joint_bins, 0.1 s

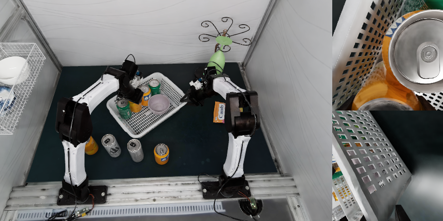R joints 3 117 86 -46 -47 20, 413 -154 90, 9 73 -68, -14 -66 -73, 21. L joints -26 122 105 -56 0 2, 434 99 100, 26 -13 -96, -46 -89 -1, 66. Camera -151 -40 892, 54 -2 -84, -4 -100 0

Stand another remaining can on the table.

128 128 128 128 128 128 0 128 128 132 124 129 128 145
